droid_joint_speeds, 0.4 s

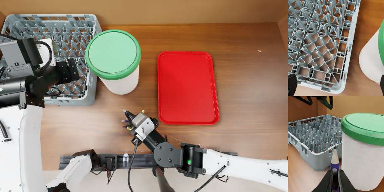R joints 79 65 31 23 36 4, 162 78 265, 72 68 -15, 69 -72 2, 9. L joints 12 72 78 -56 -1 2, 323 313 297, 63 13 -77, 19 -98 -1, 94. Camera 63 30 785, 31 0 -95, -2 -100 0

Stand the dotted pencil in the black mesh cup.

[0.21, 0.54, -0.68, 1.20, 0.22, 0.04, 1.00, 0.00, 0.00, 0.00, 0.00, 0.00, 0.00, 0.00]
